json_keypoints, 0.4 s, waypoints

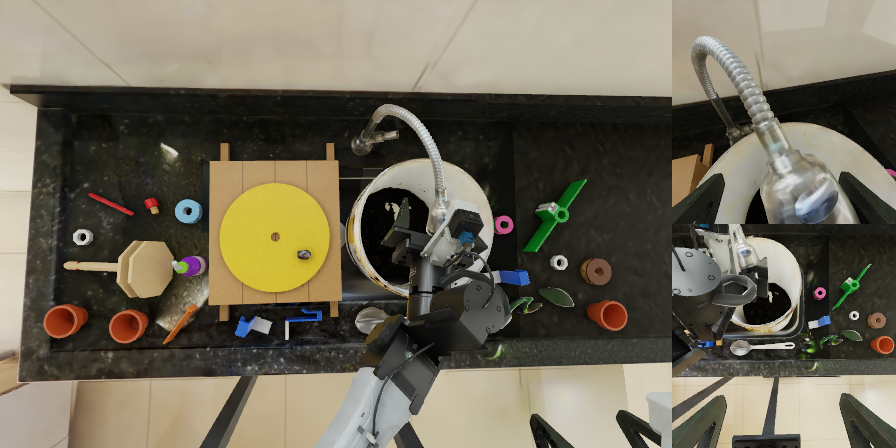R 281 -281 371, 47 -1 -88, 0 -100 2, 92. L 519 -199 196, 90 -22 -38, -24 -97 -1, 92. Camera 459 -10 692, 8 -7 -99, -1 -100 6
{"right": {"points": [223.7, -279.6, 476.5, 280.7, -225.3, 370.0, 280.5, -337.5, 371.7]}, "left": {"points": [411.2, -172.5, 242.5, 505.5, -253.1, 196.0, 532.3, -144.1, 196.8]}}

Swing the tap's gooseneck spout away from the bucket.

{"right": {"points": [223.7, -279.6, 476.5, 280.8, -225.3, 370.1, 280.5, -337.5, 371.8]}, "left": {"points": [390.4, -97.7, 260.3, 474.6, -189.5, 215.3, 514.3, -84.5, 215.3]}}
